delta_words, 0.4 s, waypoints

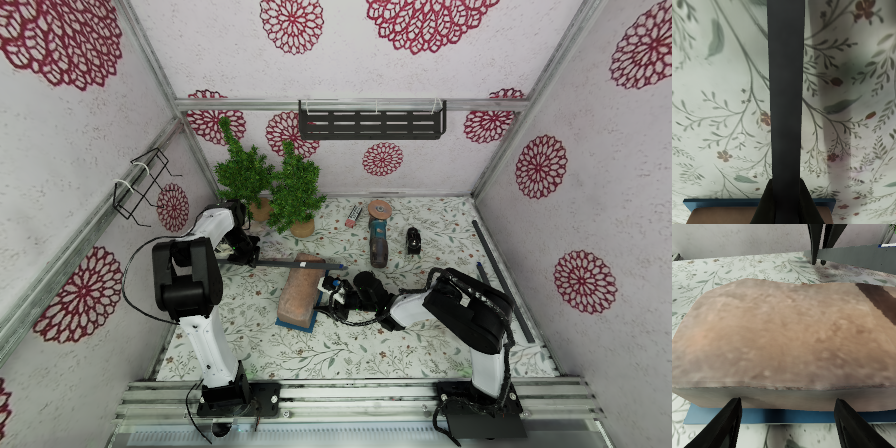R -47 742 311, -89 39 22, 24 -1 97, 69. L -280 731 428, 12 99 -4, 24 1 97, 14. Camera 795, 0 77 63, 100 0 0

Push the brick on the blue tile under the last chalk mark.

R left 19 down 2 tipaway 0 open 1 L right 0 close 14
